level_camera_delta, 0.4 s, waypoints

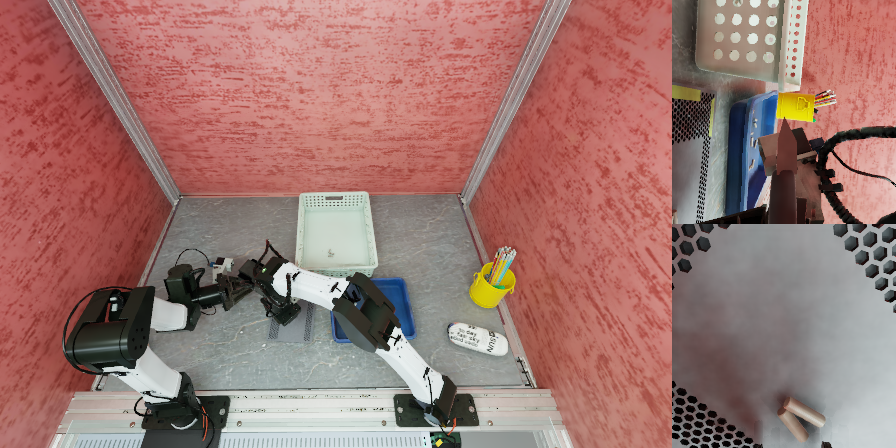R -151 866 367, -2 100 1, 72 2 -70, 24. L -234 785 428, 92 14 36, 12 -99 7, 10. Camera 888, 0 77 64, 100 0 0

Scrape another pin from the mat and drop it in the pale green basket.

R508514496497501494501 L500500500500500500490
